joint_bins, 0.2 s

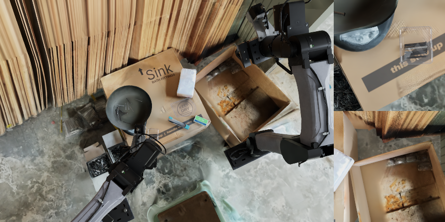R joints -13 76 100 -83 -6 -11, 280 -355 516, 50 0 -86, 0 -100 -1, 92. L joints -64 73 48 -43 -15 -33, 166 81 304, 40 -20 -89, -47 -88 -1, 75. Camera 34 40 1243, 23 -10 -97, -42 -91 0

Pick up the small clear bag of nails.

128 128 128 128 128 128 255 125 132 127 134 128 127 186
